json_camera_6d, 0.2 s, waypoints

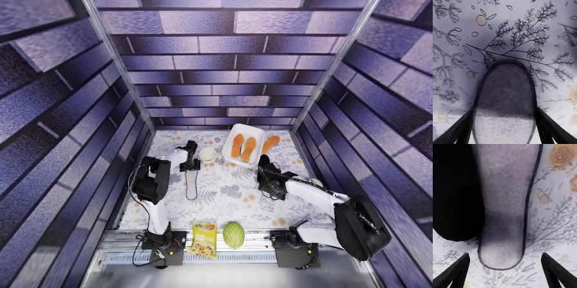R 309 272 772, 14 47 87, 89 33 -32, 92. L -163 164 880, -2 48 88, 99 -8 7, 80. Camera 798, 0 -64 -77
{"right": {"position": [0.309, 0.272, 0.772], "rotation": [0.441, -0.817, 0.372, 0.887, 0.334, -0.319], "gripper": 0.092}, "left": {"position": [-0.163, 0.164, 0.880], "rotation": [-0.102, -0.874, 0.476, 0.995, -0.080, 0.065], "gripper": 0.080}}

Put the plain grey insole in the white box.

{"right": {"position": [0.308, 0.272, 0.787], "rotation": [0.451, -0.821, 0.350, 0.883, 0.354, -0.308], "gripper": 0.092}, "left": {"position": [-0.164, 0.171, 0.883], "rotation": [-0.101, -0.865, 0.492, 0.995, -0.079, 0.066], "gripper": 0.076}}
